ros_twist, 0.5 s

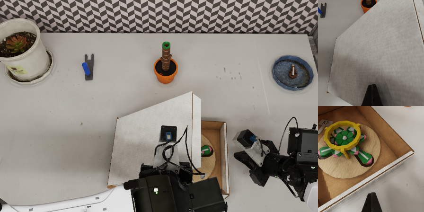R 246 -220 73, 42 60 -68, 82 -57 0, 0. L 191 -18 205, 69 -2 -72, -5 -100 -2, 0. Camera -1 -5 851, 46 1 -89, 1 -100 0

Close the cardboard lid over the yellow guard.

right_twist: {linear: {x: 0.000, y: 0.000, z: 0.000}, angular: {x: 0.00, y: 0.00, z: 0.00}}
right_gripper: {position: 0.000}
left_twist: {linear: {x: -0.002, y: -0.064, z: -0.071}, angular: {x: 0.00, y: 0.01, z: 0.00}}
left_gripper: {position: 0.000}
